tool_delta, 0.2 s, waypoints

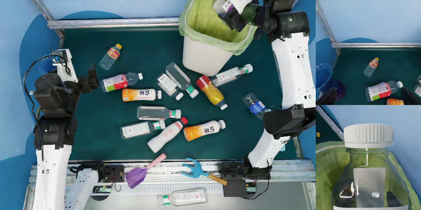R 233 526 520, -47 53 71, 63 -36 69, 49. L -263 547 309, -4 36 93, 100 0 4, 89. Camera 878, -1 95 31, 100 1 0

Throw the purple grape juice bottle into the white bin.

R512513495496507498494 L500500500500500500501
